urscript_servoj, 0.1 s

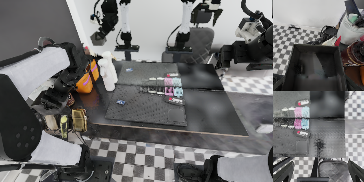R joints -13 77 98 -84 -5 -10, 275 -277 307, 47 -1 -88, -2 -100 0, 92. L joints 6 81 67 -80 -49 -93, 201 379 195, -12 75 -65, 99 13 -3, 82. Camera -79 -4 559, 68 10 -73, 9 -99 -5
servoj([-0.2308, 1.3420, 1.7104, -1.4602, -0.0926, -0.1797]) # right
rq_move(0) # right
servoj([0.1024, 1.4103, 1.1622, -1.4019, -0.8588, -1.6192]) # left
rq_move(26) # left

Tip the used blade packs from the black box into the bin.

servoj([-0.0368, 1.4789, 1.2060, -1.4360, -0.9432, -1.7299]) # left
rq_move(65) # left
